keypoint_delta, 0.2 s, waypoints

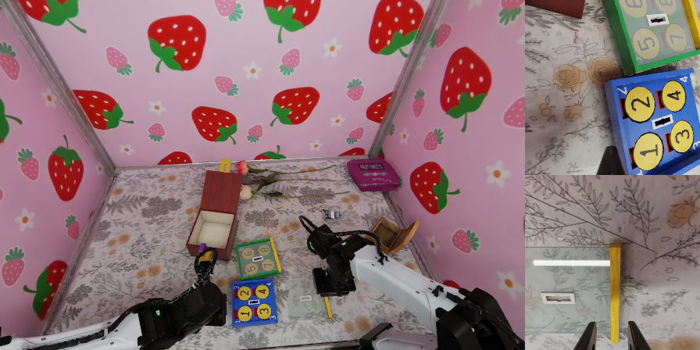R 182 760 254, -2 100 0, 100 2 7, 27. L -114 749 220, 35 80 48, 93 -35 -10, 0. Camera 810, 0 73 68, 100 0 0

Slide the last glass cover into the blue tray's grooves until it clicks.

R501503500507500499498499498 L500505498499501498499500498
